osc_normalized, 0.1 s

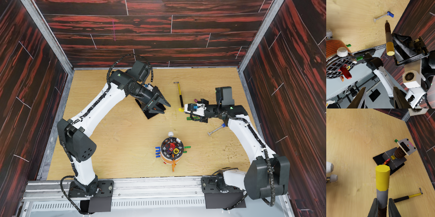R 298 -146 206, 32 78 -54, 92 -11 38, 14. L 275 -39 277, -22 -77 -59, 40 -63 67, 40. Camera -108 -8 936, 50 -3 -86, -3 -100 1

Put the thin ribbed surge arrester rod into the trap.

[-0.019, 0.021, -0.004, 0.008, -0.025, 0.026, 1.00, 0.000, 0.000, 0.000, 0.000, 0.000, 0.000, 0.13]
